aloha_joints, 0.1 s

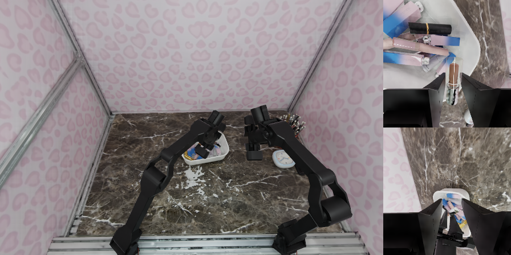R joints -34 91 82 -51 -1 104, 383 -194 193, 48 14 -86, -87 1 -49, 31. L joints 16 135 124 -51 0 -90, 436 -64 102, 36 -29 -88, 68 -57 47, 20. Camera -112 56 884, 64 -1 -77, -2 -100 0
[0.280, 2.353, 2.161, -0.895, -0.008, -1.575, 0.23, -0.598, 1.591, 1.435, -0.886, -0.009, 1.815, 0.36]

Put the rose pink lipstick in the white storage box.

[0.280, 2.353, 2.161, -0.895, -0.008, -1.575, 0.00, -0.598, 1.591, 1.435, -0.886, -0.009, 1.815, 0.36]
